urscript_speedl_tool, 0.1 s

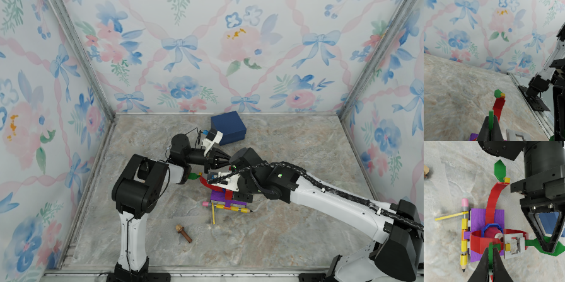R 58 700 375, -41 82 41, 15 -38 91, 3. L 69 701 468, 98 -3 -17, -17 -34 -93, 3. Camera 881, 0 78 62, 100 0 0

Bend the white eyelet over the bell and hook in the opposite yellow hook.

speedl(in_tool([-0.001, 0.006, 0.003, 0.03, 0.01, 0.04]), a=5) # right
rq_move(189) # right
speedl(in_tool([-0.005, -0.001, 0.003, 0.01, -0.01, -0.04]), a=5) # left
rq_move(255) # left
